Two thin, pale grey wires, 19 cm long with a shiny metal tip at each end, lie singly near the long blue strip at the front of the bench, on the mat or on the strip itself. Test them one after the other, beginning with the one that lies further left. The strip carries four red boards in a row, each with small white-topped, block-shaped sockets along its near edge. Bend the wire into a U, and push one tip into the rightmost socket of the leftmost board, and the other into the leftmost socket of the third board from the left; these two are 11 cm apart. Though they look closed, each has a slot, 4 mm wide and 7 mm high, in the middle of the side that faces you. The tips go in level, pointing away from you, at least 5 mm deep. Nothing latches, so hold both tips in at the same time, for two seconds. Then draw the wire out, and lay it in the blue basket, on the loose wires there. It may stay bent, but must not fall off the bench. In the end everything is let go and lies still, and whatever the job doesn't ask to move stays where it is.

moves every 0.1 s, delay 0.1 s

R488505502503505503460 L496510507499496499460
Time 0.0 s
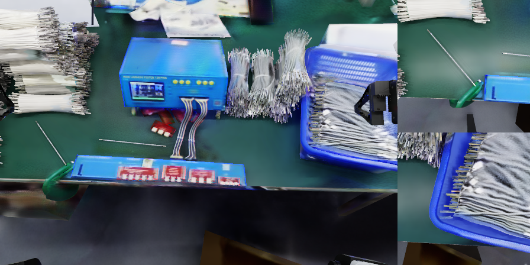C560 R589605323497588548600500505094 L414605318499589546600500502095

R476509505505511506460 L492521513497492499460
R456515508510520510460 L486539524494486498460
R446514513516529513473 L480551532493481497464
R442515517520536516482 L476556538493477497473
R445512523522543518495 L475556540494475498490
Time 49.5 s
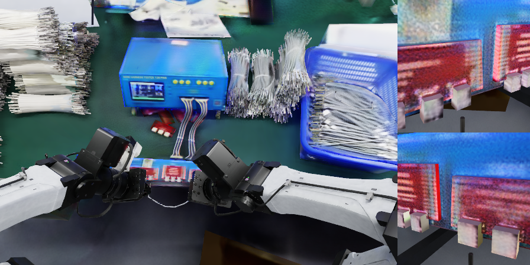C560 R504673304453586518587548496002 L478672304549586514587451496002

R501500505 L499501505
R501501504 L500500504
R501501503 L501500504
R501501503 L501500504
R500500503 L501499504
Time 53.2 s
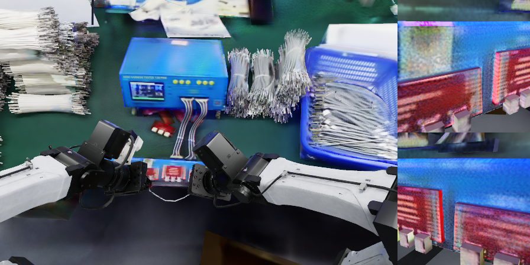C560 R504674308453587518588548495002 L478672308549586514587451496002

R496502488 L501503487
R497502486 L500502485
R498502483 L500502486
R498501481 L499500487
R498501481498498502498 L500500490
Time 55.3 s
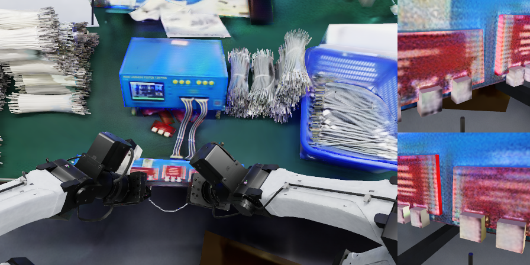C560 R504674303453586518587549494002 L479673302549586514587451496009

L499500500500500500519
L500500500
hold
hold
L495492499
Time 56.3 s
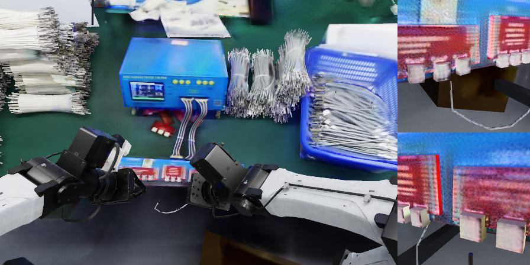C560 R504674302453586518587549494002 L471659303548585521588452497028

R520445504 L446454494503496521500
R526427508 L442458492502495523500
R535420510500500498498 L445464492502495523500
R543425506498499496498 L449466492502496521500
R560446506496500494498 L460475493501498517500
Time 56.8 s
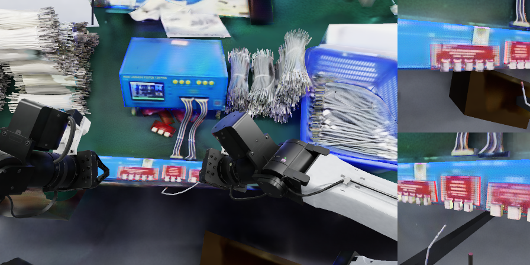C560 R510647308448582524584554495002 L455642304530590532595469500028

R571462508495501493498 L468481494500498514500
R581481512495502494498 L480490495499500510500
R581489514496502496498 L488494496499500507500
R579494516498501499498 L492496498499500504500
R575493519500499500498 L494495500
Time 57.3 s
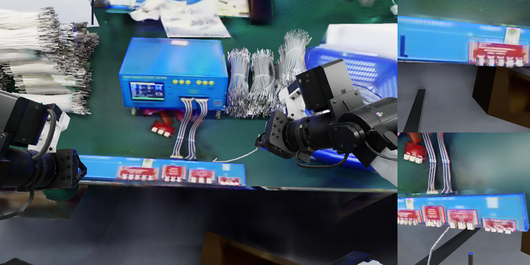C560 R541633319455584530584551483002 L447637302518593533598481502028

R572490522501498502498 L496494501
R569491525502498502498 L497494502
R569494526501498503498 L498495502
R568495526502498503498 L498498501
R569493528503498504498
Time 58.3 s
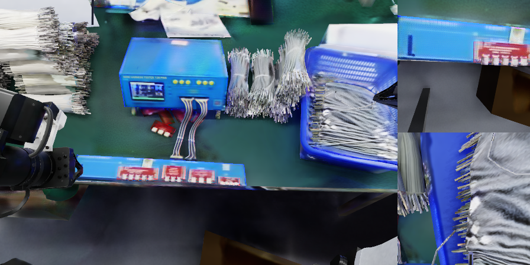C560 R610626346462581545579554470002 L446635302516593532598483502028

R555531520496500505498
R542555512491498504498
R517567500488495504498
R506565498489494501498
R501552496492495499498
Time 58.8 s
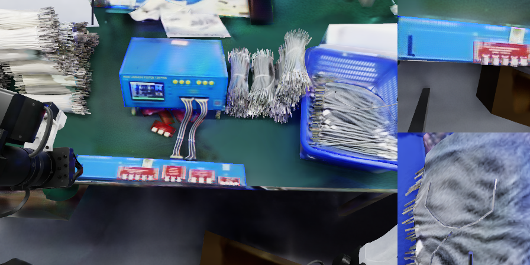C560 R631642353461583541577553465002 L446635302516593532598483502028

R500544497493495498498
R501535500495496498498
R500530501495496499498
R499525500495497500498
R498521499495498502498
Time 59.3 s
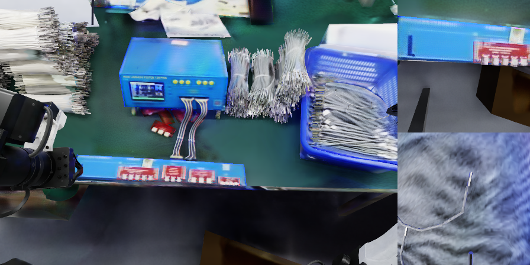C560 R632651352464586537580549466002 L446635302516593532598483502028

R497518498495499502498
R496517498496499503498
R495517498496499503498
R495516498496499503498
R496513498496499503498
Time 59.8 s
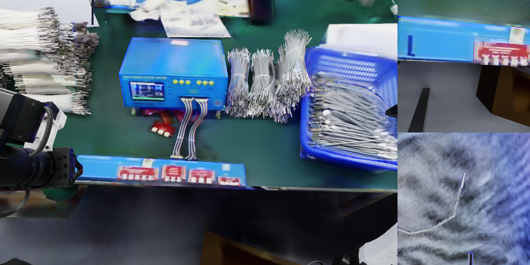C560 R631653352463586535581548466002 L446635302516593532598483502028

R497509499497499502498
R498504498
hold
R500497500
R500497500
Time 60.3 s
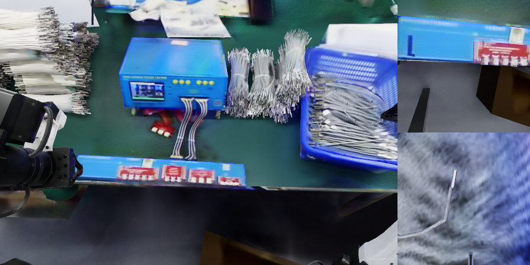C560 R631656352462586533580549465002 L446635302516593532598483502028

R500497500
R500497500
R500497500
R500497500
R500497501
R501497501
R501497501
R501497501501500500527
R501498501501500500527
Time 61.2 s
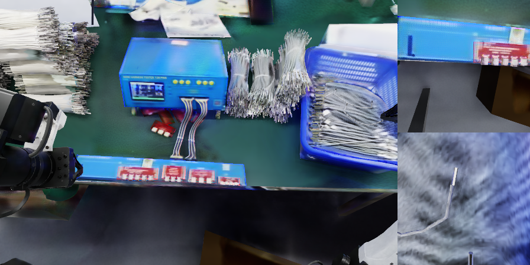C560 R631656352462586533580549465009 L446635302516593532598483502028

R500499500500500500518
R503502498
R503502498
R504502499
R502493496
R501484494
R496462486500498497500
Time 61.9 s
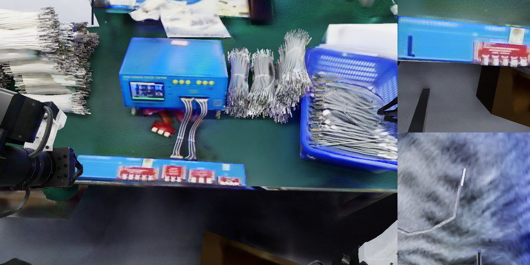C560 R630655352462587532581548465027 L446635302516593533598483502028

R491442480502496495500
R482431473503491487500
R475428469505485480500
R470437468505481475500
R467452469503478473500
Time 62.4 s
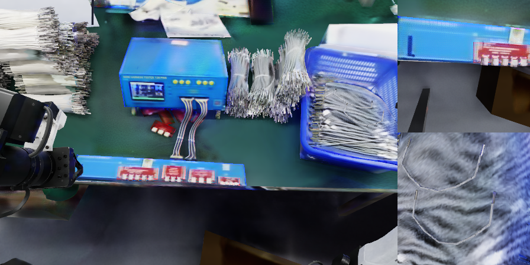C560 R627632344477591534592532477027 L446635302516593533598483502028

R471469473501480475500
R478478477500482477500
R487484484500487482500
R492487489501490486500
R496493494501494492500
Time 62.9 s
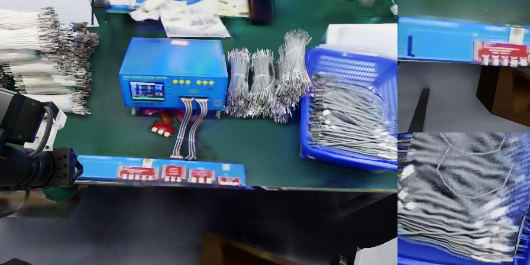C560 R618621335495595531600506498027 L446635302516593533598483502028

R497498497501497496500
R498499500
R497499501
R496497502
R495497502
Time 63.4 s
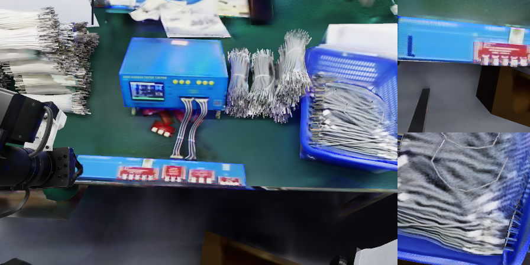C560 R618621334499595530600501501027 L446635302516593533598483502028

R495497502
R496497502
R498498502
R498500502
R498501502
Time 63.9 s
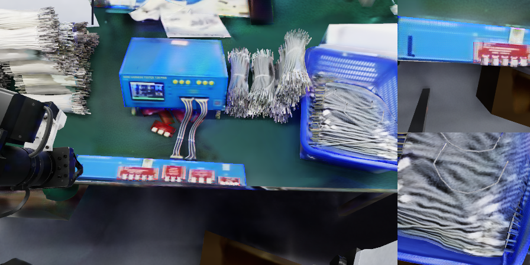C560 R618620334499595532600500502027 L446635302516593533598483502028

R499501501
hold
hold
hold
hold
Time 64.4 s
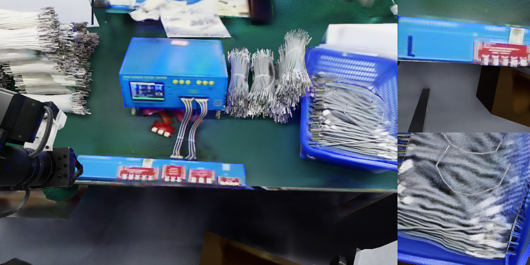C560 R617620335498595532600501502027 L446635302516593533598483502028

hold
hold
hold
hold
hold
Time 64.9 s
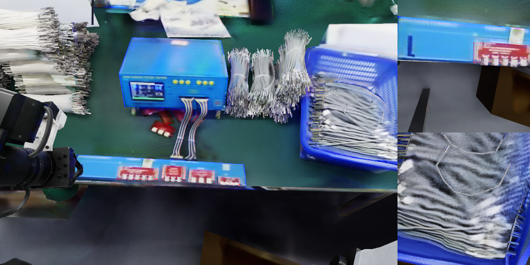C560 R617620335498595532600501502027 L446635302516593533598483502028

hold
hold
hold
hold
hold
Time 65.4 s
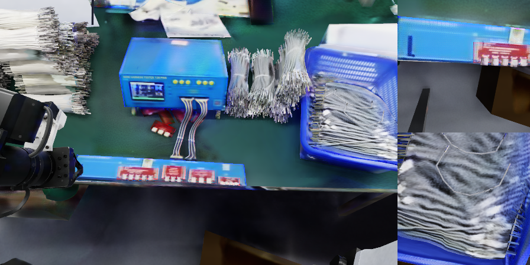C560 R617620335498595532600501502027 L446635302516593533598483502028

done
